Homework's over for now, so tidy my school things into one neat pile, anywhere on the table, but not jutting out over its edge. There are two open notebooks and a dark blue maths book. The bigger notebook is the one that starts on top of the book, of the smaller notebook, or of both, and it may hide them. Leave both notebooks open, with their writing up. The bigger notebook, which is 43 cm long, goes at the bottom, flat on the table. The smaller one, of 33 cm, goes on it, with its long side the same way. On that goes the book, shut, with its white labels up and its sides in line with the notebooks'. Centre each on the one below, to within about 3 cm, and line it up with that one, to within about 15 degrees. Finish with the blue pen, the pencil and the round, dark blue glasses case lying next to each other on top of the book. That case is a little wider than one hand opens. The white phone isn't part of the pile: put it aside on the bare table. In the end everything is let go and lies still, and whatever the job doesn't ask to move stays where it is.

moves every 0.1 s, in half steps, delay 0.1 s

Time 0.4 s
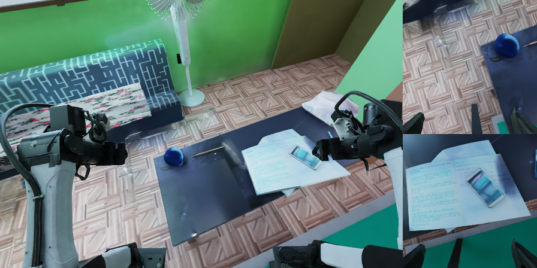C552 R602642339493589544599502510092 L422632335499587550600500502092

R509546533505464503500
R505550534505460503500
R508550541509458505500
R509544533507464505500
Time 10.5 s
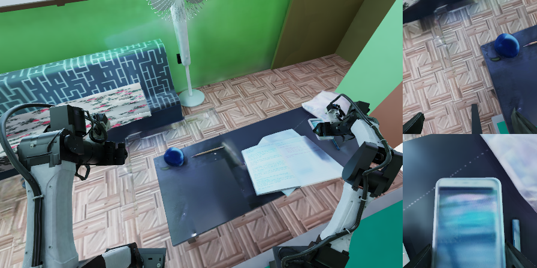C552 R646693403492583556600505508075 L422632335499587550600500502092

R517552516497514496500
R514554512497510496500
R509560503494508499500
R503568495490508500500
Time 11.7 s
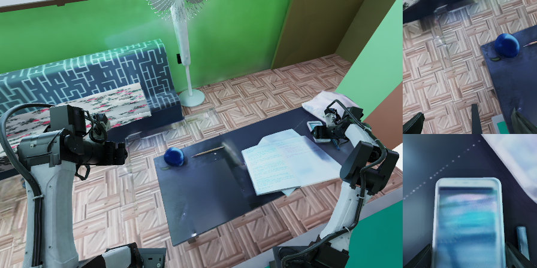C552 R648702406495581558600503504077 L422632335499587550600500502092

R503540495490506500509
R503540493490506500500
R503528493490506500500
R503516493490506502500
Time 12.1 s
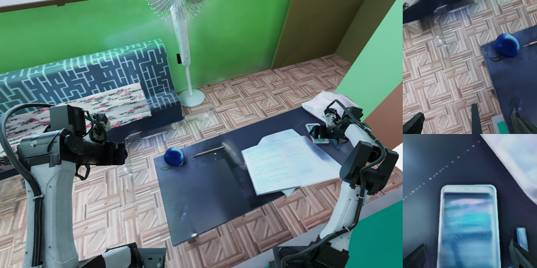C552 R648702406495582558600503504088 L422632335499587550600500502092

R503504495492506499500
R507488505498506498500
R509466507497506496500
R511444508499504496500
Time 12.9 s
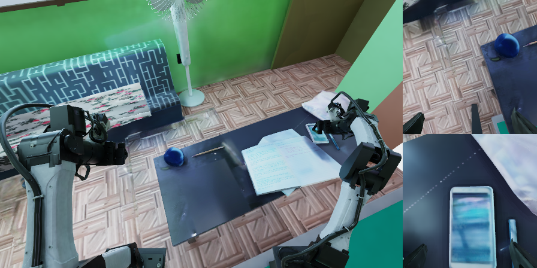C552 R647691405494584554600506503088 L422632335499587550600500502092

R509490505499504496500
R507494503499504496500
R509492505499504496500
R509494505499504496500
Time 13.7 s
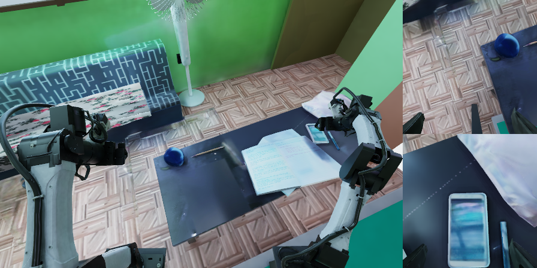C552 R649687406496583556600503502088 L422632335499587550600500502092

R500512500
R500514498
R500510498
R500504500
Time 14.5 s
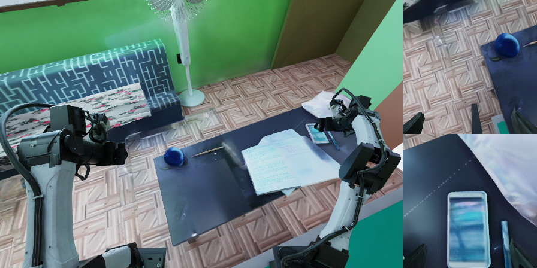C552 R649689406496584554600503501088 L422632335499587550600500502092

hold
R502498486500494498500 L528512510502510498500
R502498471498486498500 L553522518504522497500
R502498459496482499500 L572528521503528495500
R501486453497476496495 L580526518505532493500
R508472448499474496495 L584522518507532493500
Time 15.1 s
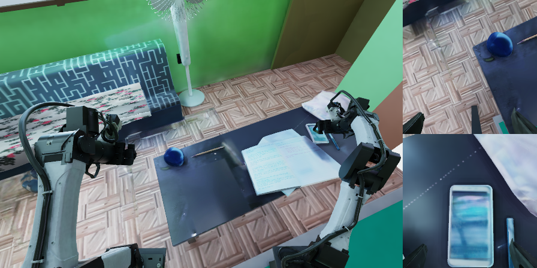C552 R648693403493586551600504506087 L429636339504587550600500492092

R510458448503474493500 L585522515507532491500
R509448452507474493500 L587522515507534491500
R505448451505472493500 L587522515505534491500
R503454451505472495500 L585522515505534491500
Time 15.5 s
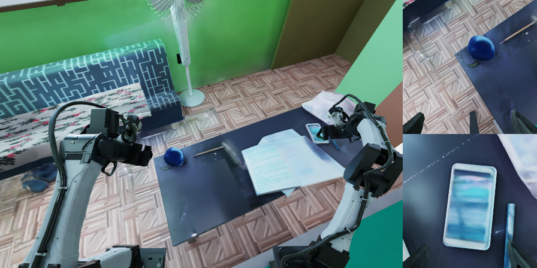C552 R649694397490588547599504515084 L440641342513585550597498478092

R505460451505472495495 L586526517505536493500
R504462449503472495495 L588534519503538493500
R503460451503472495500 L586538517499538494500
R503458453505472495500 L588538517499538494500
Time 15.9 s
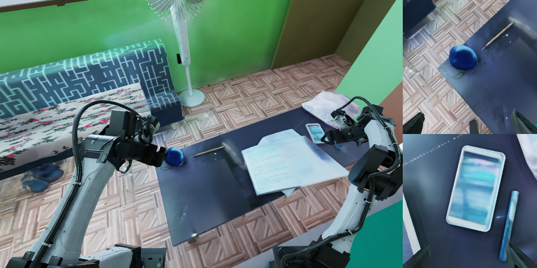C552 R650693389484589542596504527079 L455645346525583550591497459092

R503456453507472495500 L590536517501538492500
R503458451507472495500 L587534515501538492500
R502458449505472495495 L587536513501538492500
R502460449505472495495 L589536515501540494500
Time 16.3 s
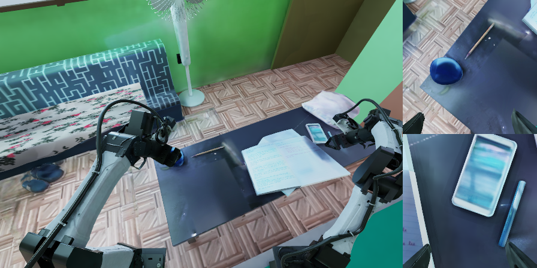C552 R651691383480590538592504538078 L468650350536581547583495444092

R503462453507474493500 L589536513501540494500
R503462453507474493495 L589536513501540494500
R502462449505472495495 L589532515503540491500
R503462451505472495500 L589528513503540491500
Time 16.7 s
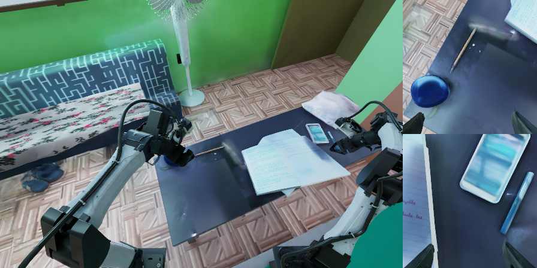C552 R652691377478591535588503547072 L479656354544580541573494432092

R505464453507472495500 L591522514505540491500
R505460453507472495500 L594514520507542491500
R503458453507474495500 L595504524510540488500
R505458455509474493495 L595502524512542488500
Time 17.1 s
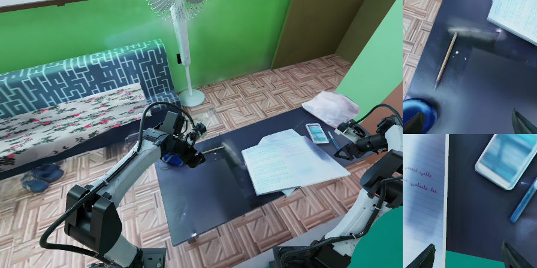C552 R652691369473592528581506558070 L492665356552580530559492419092

R505458455509472493495 L596502522510542488500
R503462451505474495500 L596502522510542488500
R505468451505474493500 L597504524510542486500
R507468452505474493500 L599506523510542486500
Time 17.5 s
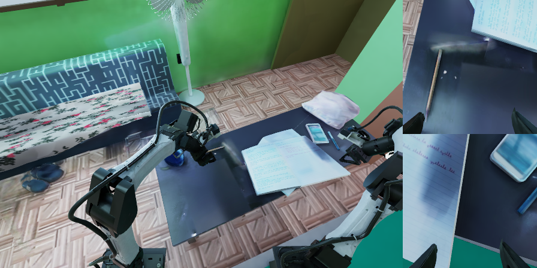C552 R653689363471592524574506567066 L505670360559578522543492410092

R507466450505474493500 L596504522510542486500
R506468448505474491495 L598506519510542486500
R508468448504474489495 L598506517510542486500
R506470446503474491500 L595508514508542487500
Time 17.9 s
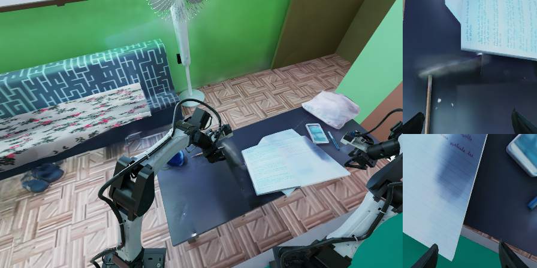C552 R654688357469593520566506575062 L517674365565575513527493404092

R504478445501474492495 L595512512508542487500
R502488445501474492495 L595514514508542487500
R500490447501474494500 L589512511508540487500
R496496458503480493500 L580518504508536487500
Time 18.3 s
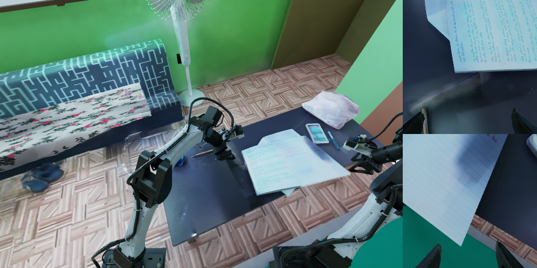C552 R654689351468594515557507582057 L530680368568574502509494401092

R495500468503486495500 L567520500508530487500
R492500477503490495500 L558518495506524487500
R497496482505492495500 L545510491504520489500
R496494486505494495500 L537508488503514491500
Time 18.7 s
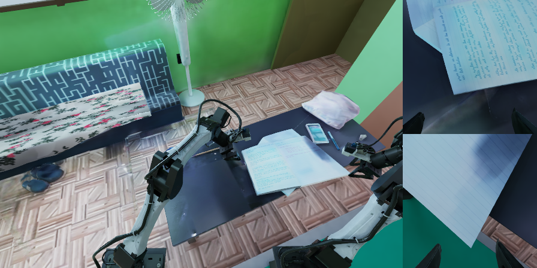C552 R653692347467594511552508585057 L538685370569572496498497400092

R496490488505496495500 L530506487503512491500
R494488489505498495500 L528506488501510492500
R495488491505498495500 L526512486499508492500
R495488491505498495500 L524520484499508494500
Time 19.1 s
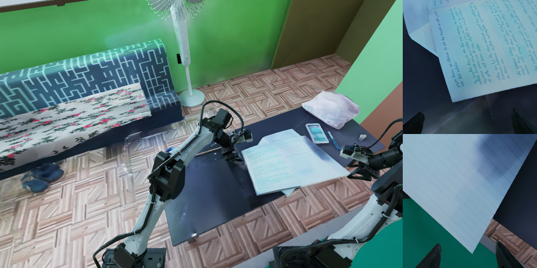C552 R653694347467594511551508586057 L540686370570571496496499400092

R493488491503498495500 L521526481495508497500
R493488491 L519530477493508497500
R495486491503498495500 L519524481495508497500
R495482491505498495500 L515522481493506497500
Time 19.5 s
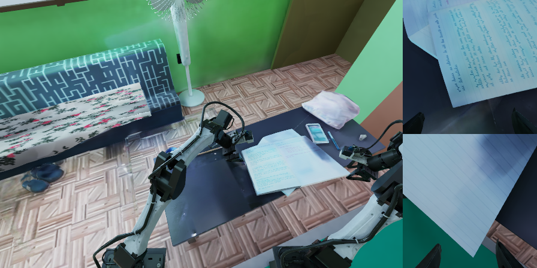C552 R653696347468594511551508586057 L541688370571570496495500400092

R495480491506498497500 L515518481493506497500
R495478493506498497500 L513518482493506497500
R497478492506498497500 L513518482493506497500
R497478494505498495500 L513518482493506497500
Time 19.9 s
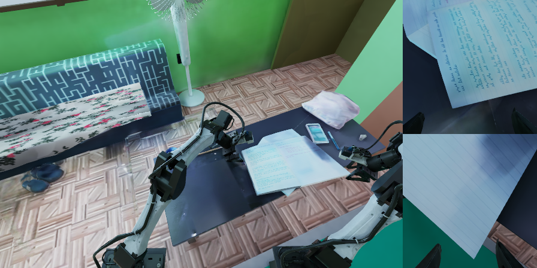C552 R653696347468594511551507586057 L541689370571570496495500400092

R495480497 L512514484495506497500
R495488497 L508508487
L505502493
R500504498
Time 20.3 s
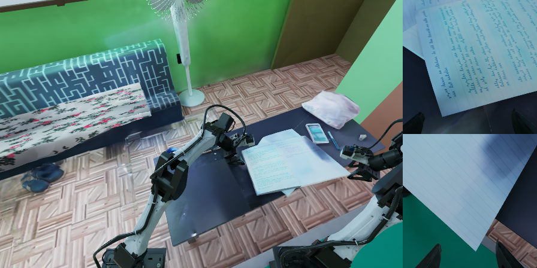C552 R652693346470594513551505586057 L543691367572569493492497400092

L500496502
L500496502
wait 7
R500512502 L501508504
R501522504 L503518504
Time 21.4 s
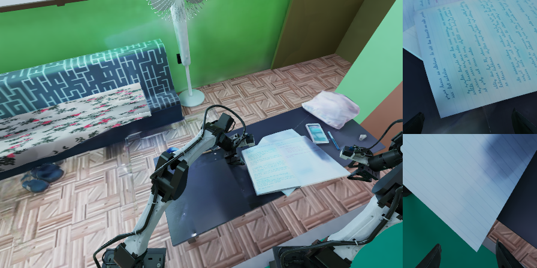C552 R652693346470594513550504586057 L543691367572569492492498400092

R498530502 L503526504
R496532499 L500536500
R496532499497498505500 L498538498495500505500
R495534497495498507500 L497538496495500505500
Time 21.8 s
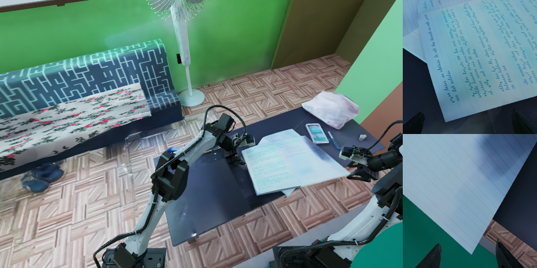C552 R653695347472595515550502587057 L544692369573568494492499400092

R495538497495498507500 L500534498
R496542499495498507500 L500528500
R493538497495498507500 L500526500
R493532495495500507500 L500522498
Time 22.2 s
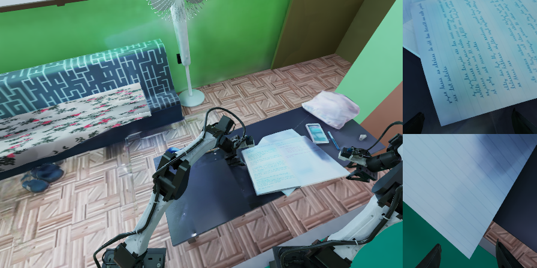C552 R654697348472595515550501587057 L544695369572569493492498400092

R493528495495500507500 L497518496
R493526495495500507500 L497516496
R491526497495500507500 L497516496
R491526497495500507500 L497514496
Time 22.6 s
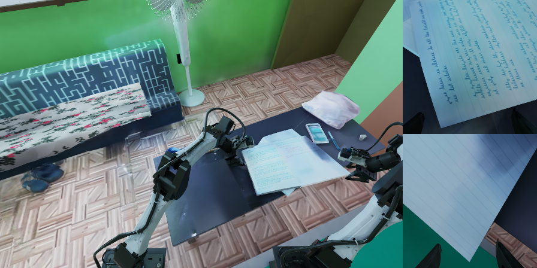C552 R654698348472595515549501587057 L544696369573568493492499400092

R493522497495500505500 L497514496
R495512497 L497514496
L498512498
L500508498
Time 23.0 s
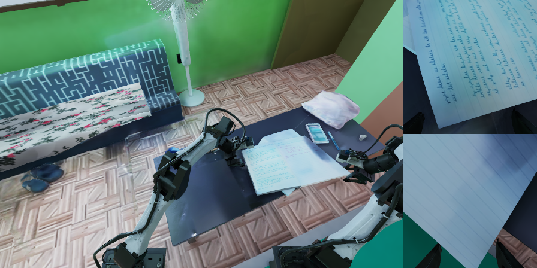C552 R653701347469594512549505587057 L544697368572569492492498400092

hold
hold
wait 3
R500498500500500500490
R502498500500500500490
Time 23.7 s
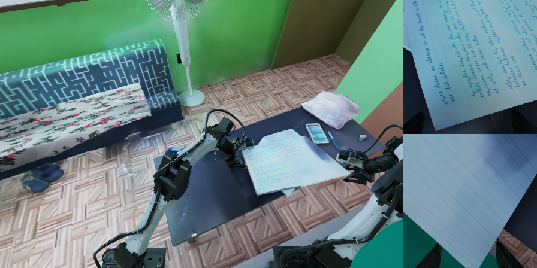C552 R653701347469594512549505587057 L544698368572569492491497400092

R502498500500500500495
hold
hold
hold
R501498504502500500490 L502498500500500500487
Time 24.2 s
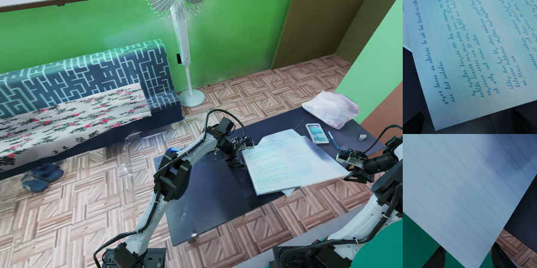C552 R653701347469594512549505587047 L544698368572569492491497400092

R501498504502500500490 L502498500500500500487
R500498502502500500486 L504498497500500500485
R500498502500500500490 L506498497500500500491
R498498502500500500487 L506498497500500500488
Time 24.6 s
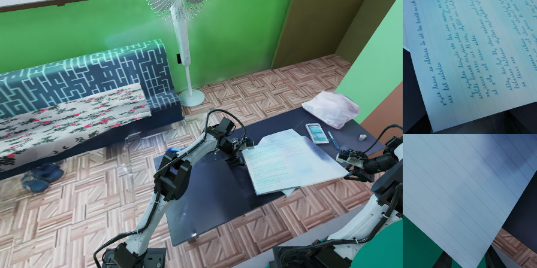C552 R653701347469594512549505587031 L544698368572569492491497400073

R498498502500500500491 L506498499500500500491
R494498503502500502494 L508496497
R489498506 L513492492499502494500
R477496512503498510500 L525486480497506492500
